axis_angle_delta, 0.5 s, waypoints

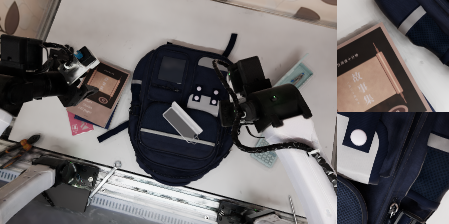R 293 -151 148, 12 0 -99, 34 -94 4, 11. L 276 259 172, 40 -36 -84, -65 -76 2, 54. Camera 154 1 749, 16 4 -99, 24 -97 0

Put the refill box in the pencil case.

right position: 3.2 -4.9 0.5; rotation: 0.25 -0.09 -0.97 17.8; gripper: 0.9
left position: 0.2 -2.6 0.9; rotation: -0.18 -0.09 -0.98 18.8; gripper: 5.4
